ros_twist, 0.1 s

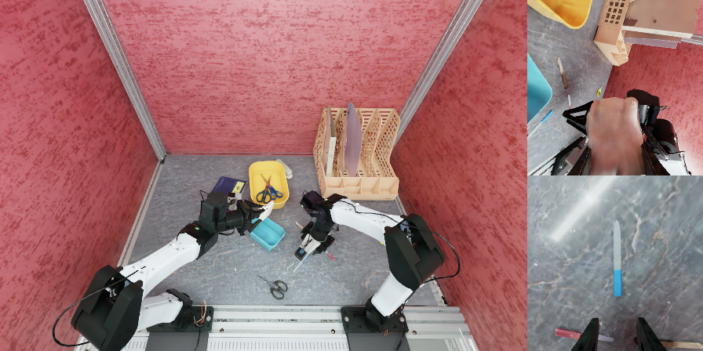R 217 -126 57, -16 14 -98, 69 73 -1, 32. L 277 50 207, 41 -86 -31, 31 -19 93, 37. Camera -125 58 885, 64 -1 -77, 0 -100 2

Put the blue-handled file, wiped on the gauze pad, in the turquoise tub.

right_twist: {linear: {x: 0.000, y: 0.000, z: 0.000}, angular: {x: -0.01, y: 0.03, z: -0.02}}
right_gripper: {position: 0.032}
left_twist: {linear: {x: 0.000, y: 0.000, z: 0.000}, angular: {x: 0.00, y: 0.00, z: 0.00}}
left_gripper: {position: 0.000}
